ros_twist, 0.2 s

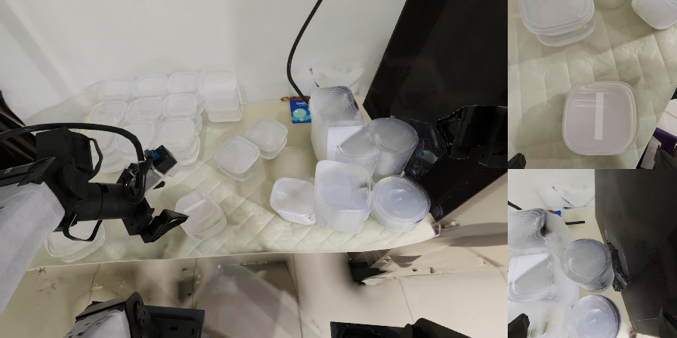R 278 -271 297, 82 2 -58, 2 -100 -2, 92. L 228 209 114, 43 -49 -75, -76 -65 -1, 91. Camera 1 14 568, 57 6 -82, 8 -100 -2

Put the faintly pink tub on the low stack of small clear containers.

right_twist: {linear: {x: 0.000, y: 0.000, z: 0.000}, angular: {x: 0.00, y: 0.00, z: 0.00}}
right_gripper: {position: 0.092}
left_twist: {linear: {x: -0.001, y: -0.007, z: -0.035}, angular: {x: -0.03, y: -0.01, z: -0.04}}
left_gripper: {position: 0.092}
